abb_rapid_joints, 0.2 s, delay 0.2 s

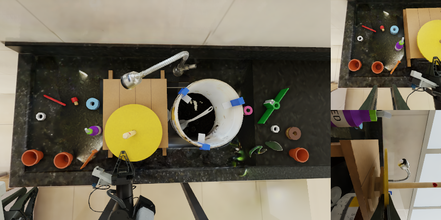R joints 61 142 55 89 58 -90, 349 104 106, 100 5 1, -1 -2 100, 5. L joints 22 67 61 -51 12 19, 289 308 260, 57 0 -82, -1 -100 0, 25. Camera 459 -10 692, 8 -7 -99, -1 -100 6
T_ROB_R: MoveAbsJ [60.8,142.1,54.6,88.6,57.9,-90.1], vmax, fine, tool0;
T_ROB_R: g_MoveTo 5.0;
T_ROB_L: MoveAbsJ [22.1,67.4,61.3,-51.2,12.5,18.9], vmax, fine, tool0;
T_ROB_L: g_MoveTo 24.8;

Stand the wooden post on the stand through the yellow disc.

T_ROB_R: MoveAbsJ [60.7,141.5,54.2,87.7,57.3,-90.1], vmax, fine, tool0;
T_ROB_R: g_MoveTo 23.7;
T_ROB_L: g_MoveTo 24.6;
